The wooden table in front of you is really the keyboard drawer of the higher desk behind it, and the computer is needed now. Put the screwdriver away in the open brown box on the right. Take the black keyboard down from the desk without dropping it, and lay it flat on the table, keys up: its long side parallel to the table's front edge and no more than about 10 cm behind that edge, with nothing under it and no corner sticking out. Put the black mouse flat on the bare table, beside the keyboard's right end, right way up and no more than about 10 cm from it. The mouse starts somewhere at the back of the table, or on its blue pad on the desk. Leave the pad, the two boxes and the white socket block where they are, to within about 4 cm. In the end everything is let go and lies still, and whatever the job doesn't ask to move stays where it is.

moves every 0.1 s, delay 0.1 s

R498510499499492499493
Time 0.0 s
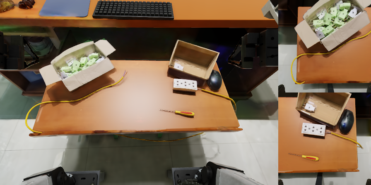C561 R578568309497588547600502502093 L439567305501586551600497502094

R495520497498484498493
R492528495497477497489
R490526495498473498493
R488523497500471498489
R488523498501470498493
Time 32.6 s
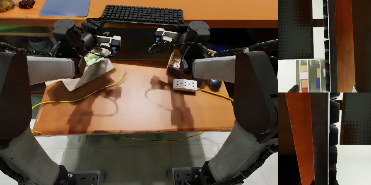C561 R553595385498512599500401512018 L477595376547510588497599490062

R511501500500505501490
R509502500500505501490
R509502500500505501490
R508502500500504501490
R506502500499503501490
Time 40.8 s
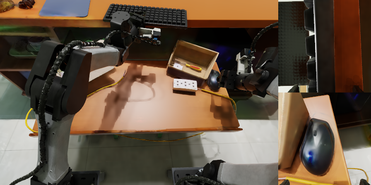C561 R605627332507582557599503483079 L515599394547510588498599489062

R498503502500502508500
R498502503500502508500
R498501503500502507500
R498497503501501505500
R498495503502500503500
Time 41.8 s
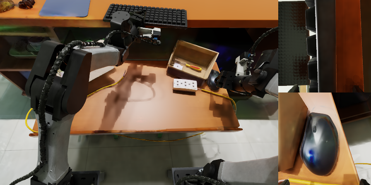C561 R604630332502583555597512478079 L515599394547510588498599489062

R499496501
R499497501
R500497500
R501497500
R501498500
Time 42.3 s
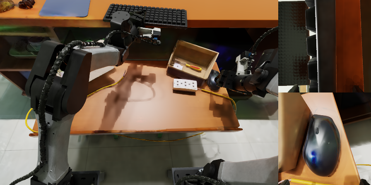C561 R604629332501583556597513479079 L515599394547510588498599489062

R500498500
R500498500
R500498501
R500498501
R500498501
R500498500
R500498500
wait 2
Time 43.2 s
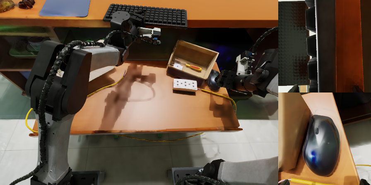C561 R604629332501583556597513479079 L515599394547510588498599489062

hold
hold
L500500500500500500460
L500500500500500500460
L500500500500500500460
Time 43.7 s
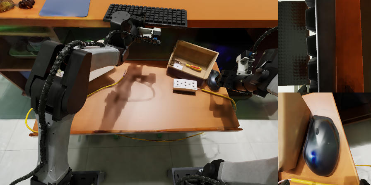C561 R604629332501582557597513480079 L515599394547510588498599489023

L500500500500500500477
L500502500500500501482
L501502500500500501482
L500502500500500501482
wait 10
L500491499502500500490
L500480498504500500490
L500470498505500500490
L500460497507500500490
L500460497507500500490
L500461497507500500490
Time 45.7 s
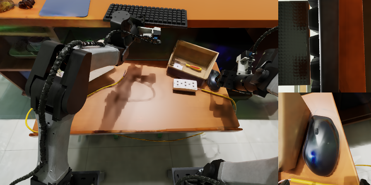C561 R604629332501583556597513479079 L515598394547510588498599489019

L500462496507500499490
L500462496508500499490
L500462496508500499490
L500462496508500499490
L500463496507500499490
L500464497507500499490
L499467498508500498490
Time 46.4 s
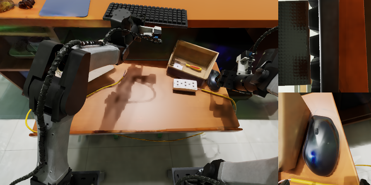C561 R604629332501583556597513479079 L515596394546512588496599489019

L499471499508500497490
L500475500507500496490
L500477500506500495490
L500478500506500495490
L500478500506500495490
L500469489506500496490
L500461479505500496490
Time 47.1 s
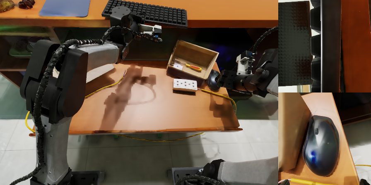C561 R604629332501583556597513479079 L515594394546511588494599491018

L499464465503500496490
L499476455500500497490
L499494458496499498490
L498513460492498499490
L496525462490497499490
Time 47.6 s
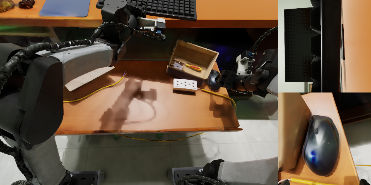C561 R604629332501583556597513479079 L515576378548504588498600497018

L493531461488497500490
L492529460489496500490
L493524459490496500490
L493523458490496500490
L494526458489496500490
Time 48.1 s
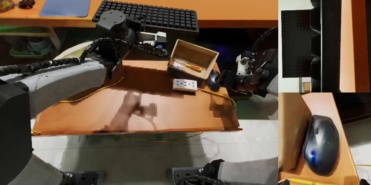C561 R604629332501583556597513479079 L514579362546510588497599490018

L493532458487496500490
L492538460486496501490
L492543460483496502490
L492546461482495503490
L492547461481495503490
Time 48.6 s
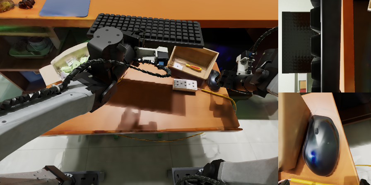C561 R604629332501583556597513479079 L513579344545514588499599485018

L492549460481494503490
L491551460480494504490
L490553461480494504490
L489556462480493505490
L488558461480493506490
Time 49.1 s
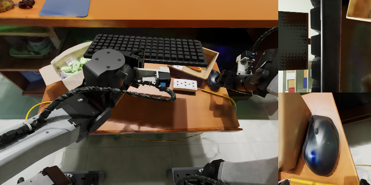C561 R604629332501583556597513479079 L513583325545524586502596472018

L488559462480493507490
L488563464480493507490
L487566466480492507490
L486567470481492508490
L485574476482492508490
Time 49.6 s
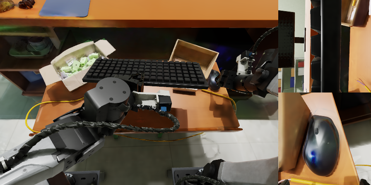C561 R604629332501583556597513479079 L513592311544535583503592460018

L485574483485492508490
L486571488488492508490
L488556494491493507490
L491547498493494506490
L492541501495494505490
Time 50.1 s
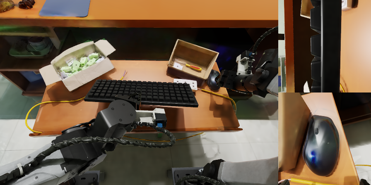C561 R604629332501583556597513479079 L511608304541546579500586450018

L492541501495494504490
L491544499494495506490
L489543498494495507490
L490541498494495507490
L490539497494495506490
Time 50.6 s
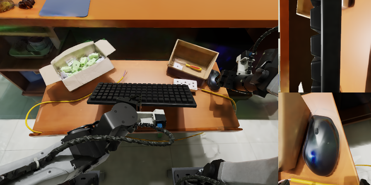C561 R604629332501583556597513479079 L511612304540546579503586449018

L489540497494496507490
L488540497494496507490
L488539497494496508490
L488536497494496508490
L488533497494496507490
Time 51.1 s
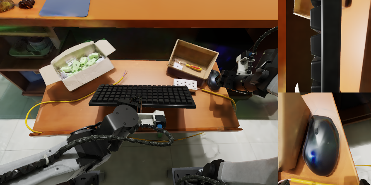C561 R604629332501583556597513479079 L512615304540546579503586449018

L487532497494496507490
L487533496494496507490
L488534496494496508490
L488531496494496508490
L490521498496497506490
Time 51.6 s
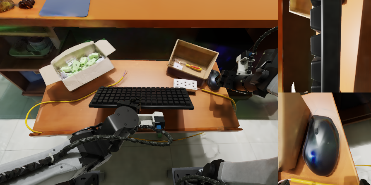C561 R604629332501583556597513479079 L511619304538549579502585447018

L494509499498498503490
L497503500
L498502500
L499502499
L499502499
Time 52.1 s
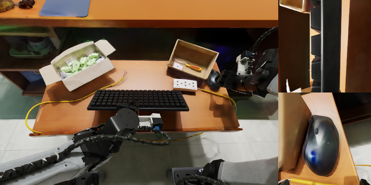C561 R604629332501583556597513479079 L509622303535551578501583445018

L499502499
hold
hold
hold
hold
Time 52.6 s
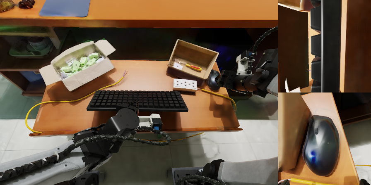C561 R604629332501583556597513479079 L508623303534552578500583444018

hold
L501505500
L500511500501499500490
L500515499
L500515499501498499490
L501509500502498498490
L502500502503498496490
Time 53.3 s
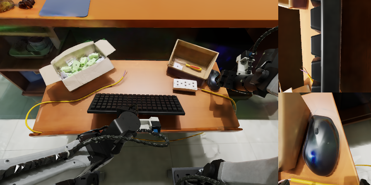C561 R604629332501583556597513479079 L508630302532555577498582442018

L502499502503498496490
L501502501503498497490
L500506501502498498490
L500508500502498498490
L499504501502498498490
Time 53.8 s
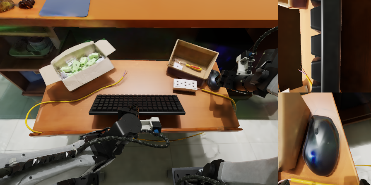C561 R604629332501583556597513479079 L508631303532553578500583444018

L499503500
L498502500
L498502500
L498501500
L498501500
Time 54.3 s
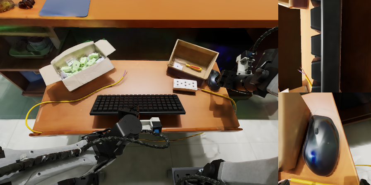C561 R604629332501583556597513479079 L509632303532552579501583445018

L498501499
L498501500
L499501500
L499501500
hold
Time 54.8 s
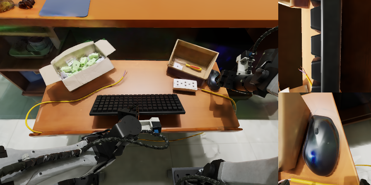C561 R604629332501583556597513479079 L508631303532551580502584445018

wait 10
L500501499499500500540
L500501499499500500540
L499502499499500500540
L500503498499501501537
L500504498498501501532
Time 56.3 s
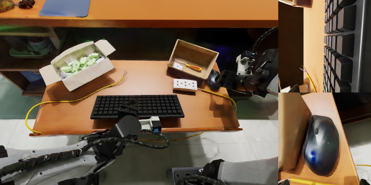C561 R604629332501583556597513479079 L508631303531550581504584446069

L500504497498502502515
L500505498498502502500
L500504497498502502500
L501504497
L501504497
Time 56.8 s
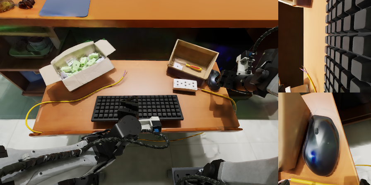C561 R604629332501583556597513479079 L508631303531550581503584446093

L500502498
hold
hold
hold
hold
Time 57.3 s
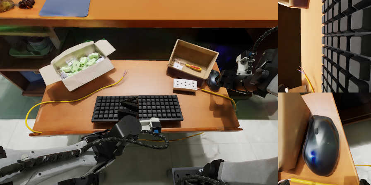C561 R604629332501583556597513479079 L508632302532552579502583445093

R500505506500501500500 L500505497497500500500
R499509512500503500500 L499509492494500500500
R500514517500504500500 L500510486493499500500
R499517520499505500500 L500508482492499499500
R500516522500506500500 L500506480492499499500
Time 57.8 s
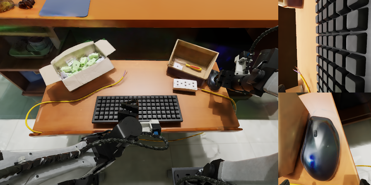C561 R603633334502583555597512477079 L509634299532557576500580440093

R502512524502506499500 L498504480493497499500
R504508523503505499500 L497504486495497499500
R505507521503504499500 L496504493497497500500
R506507519503503499500 L494494499498496501500
R505507518503502499500 L493485499497497503500
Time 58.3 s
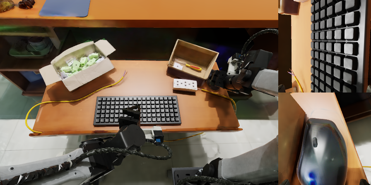C561 R603639338504584554596512474079 L510633294535558573503578437093

R504507515502502499500 L489472502498497503500
R503506514 L486465504498498503500
R503504512 L482476503496498506500
R502503511 L475484502495499509500
R502503510 L471488502494501510500
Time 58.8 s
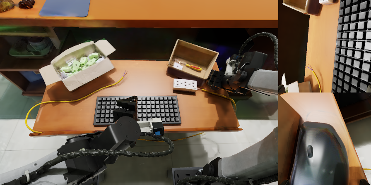C561 R604642340505584554595512473079 L508616296536554576510579440093

R501504509 L469487503494501510500
R501506508 L467487506495503508500
R500507507 L467490507495504508500
R500508506 L466496506494504508500
R500506505 L479501501494506507500
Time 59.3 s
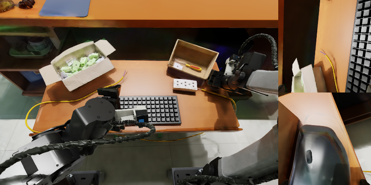C561 R604644342506583556595511473079 L494607301531555578511579440093

R499505504 L486502500494507506500
R499505503 L488503500495507505500
R499505502 L487501501496505504500
R499505502 L490498501497505503500
R498505502 L493498500497505502500
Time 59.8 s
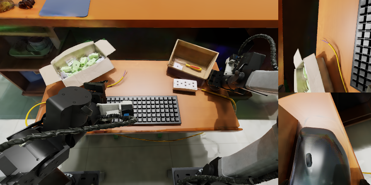C561 R605644342506582556595511473079 L485605303530558576507578438093

R499505501 L495499501497505502500
R499502502 L495500500496504502500
L496500500497504502500
L496499500497504502500
L496500500497504502500
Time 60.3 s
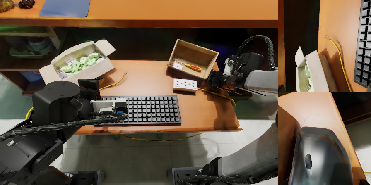C561 R604645343507583556595511472079 L482604304530558575506578437093

L498500500497503501500
L501501499497503501500
L502502498497503501500
L502502498497503501500
L502502499497502501500
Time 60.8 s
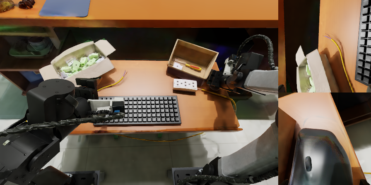C561 R604645343507583556595511472079 L481603304531559575505577437093

L501502499497502501500
L501502499
L500502499
L500503499
L500503500
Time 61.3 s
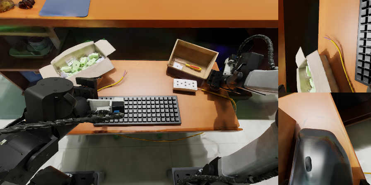C561 R604645343507583556595511472079 L481603304532560573504577436093

hold
hold
hold
hold
R499501499500499500460
R499501499500499500460
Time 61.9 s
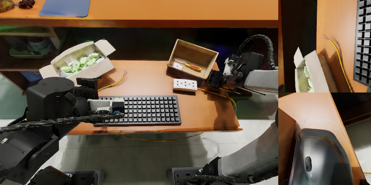C561 R604645343507583556595512472066 L481603304532561573503576435093

R500501499500500500460
R500501499500500500460
R500501499500500500460
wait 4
R501486495
R502471491
R500460479500499500490
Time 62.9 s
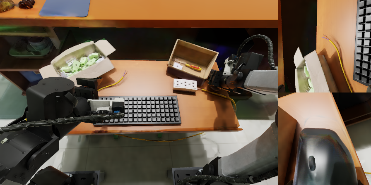C561 R604645343506583555595512472066 L481603304532561573503576435093

R500450472501497499490
R497455466504495498490
R495468460503494498490
R492482458501493499490
R486488460501492499490
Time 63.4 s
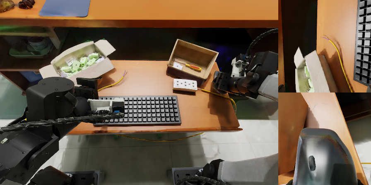C561 R601633330503584555596512476066 L481603304532560573503576435093

R483487464503492499490
R480486467504492498490
R476488473505493498490
R472491477505494498490
R467495478504494498490
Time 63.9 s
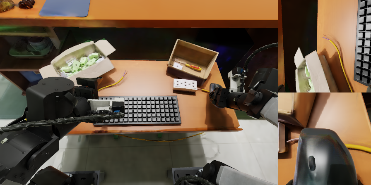C561 R592633313497584554598513485066 L481603304532560573503576435093

R476494487504495498490
R476496490504497498490
R476498491504499498490
R470501489504498498490
R480497494505501498490
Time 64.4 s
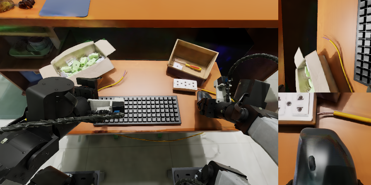C561 R579635306491585552599513495066 L481603304532560573503576435093

R493502500505503498490
R501506504505505498490
R503509505505504498490
R503507508506503497490
R504502511507503497490
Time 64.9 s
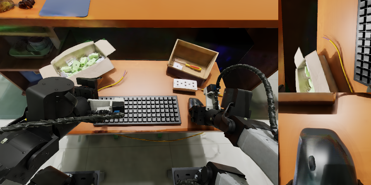C561 R573642302490586550599514496066 L481603304532560573503576435093

R505499513508503497490
R507498513508503497490
R507498513508503497490
R506501510506503497490
R506502507505503497490
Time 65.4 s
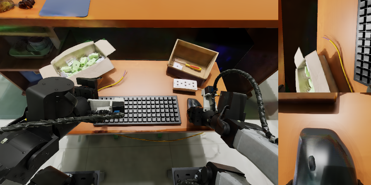C561 R573645304491584554599513496066 L481603304532560573503576435093

R505501505503503498490
R505501502502503498490
R505501500501503498490
R504501500501503498490
R504501499501503499490
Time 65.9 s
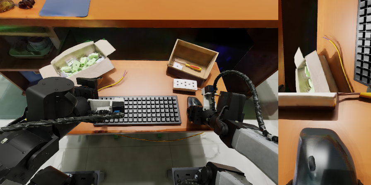C561 R573645305491583556599513497066 L481603304532560573503576435093

R504501499500503499490
R504501499
R504501499
R504501499500502499522
R503501499500502499522
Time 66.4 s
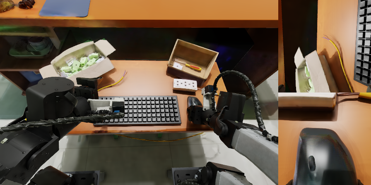C561 R573645305492582556599513496067 L481603304532560573503576435093

R503501499500501499520
R502501497
R502501497
R501501497
R501501497
R500488493
R500474488
